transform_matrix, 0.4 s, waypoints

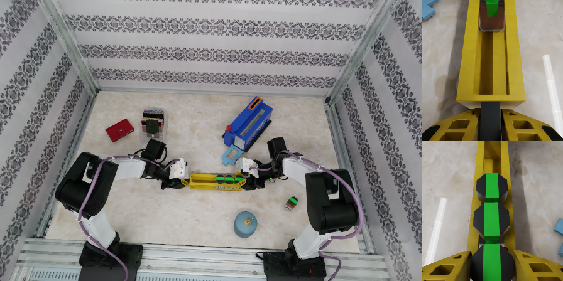R 274 -121 65, -1 78 -63, 100 3 3, 30. L 273 79 30, 1 -76 -65, -100 -1 -1, 12. Camera -121 -27 954, 53 2 -85, 5 -100 1
right matrix: -0.038 0.999 -0.006 0.274 0.626 0.028 0.779 -0.121 0.779 0.026 -0.627 0.065; gripper: 0.030
left matrix: -0.004 -1.000 0.014 0.273 -0.654 -0.008 -0.757 0.079 0.757 -0.012 -0.654 0.030; gripper: 0.012

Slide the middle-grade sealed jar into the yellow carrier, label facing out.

right matrix: -0.047 0.999 -0.015 0.274 0.596 0.040 0.802 -0.095 0.802 0.029 -0.597 0.070; gripper: 0.000
left matrix: -0.014 -1.000 0.016 0.273 -0.654 -0.003 -0.757 0.078 0.757 -0.021 -0.653 0.030; gripper: 0.000
